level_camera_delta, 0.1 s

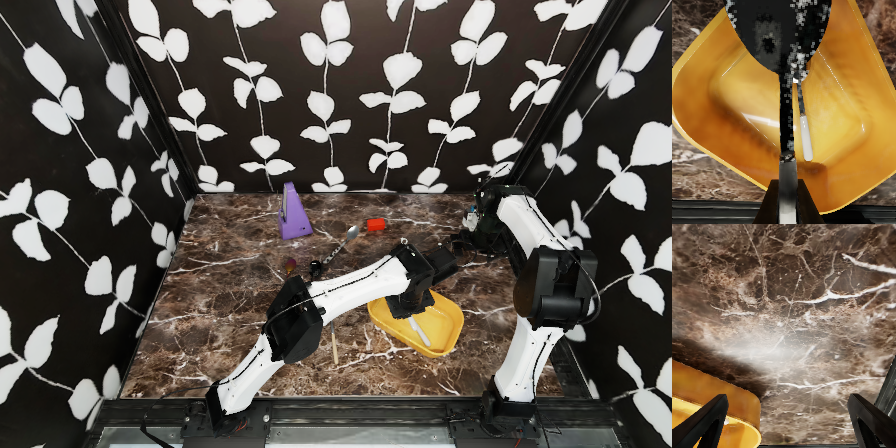R 388 753 495, 0 100 -1, 100 0 -2, 92. L 186 761 341, 15 99 7, 95 -16 28, 12. Camera 877, 1 77 63, 100 -1 0

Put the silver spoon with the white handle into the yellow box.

R500500500500500500500 L522507492498492499495
